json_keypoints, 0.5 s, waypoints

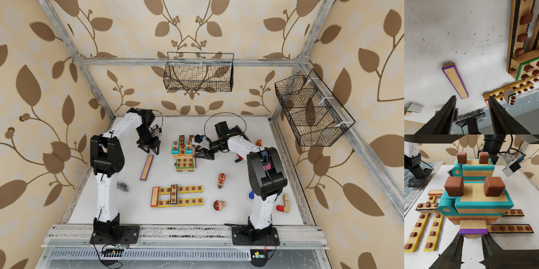R 347 -40 142, -2 87 -50, 100 3 0, 31. L 385 199 96, -21 -14 -97, -30 -93 20, 58. Camera -112 -76 867, 63 1 -78, 1 -100 0
{"right": {"points": [349.6, -143.5, 202.2, 321.2, -40.3, 142.2, 372.2, -38.9, 142.1]}, "left": {"points": [410.8, 215.6, 212.4, 373.8, 162.5, 104.0, 396.9, 235.6, 88.5]}}

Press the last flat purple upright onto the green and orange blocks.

{"right": {"points": [349.7, -143.5, 202.2, 333.9, -39.9, 142.2, 359.7, -39.3, 142.1]}, "left": {"points": [396.2, 234.9, 170.2, 351.7, 201.2, 57.2, 359.6, 277.8, 57.5]}}
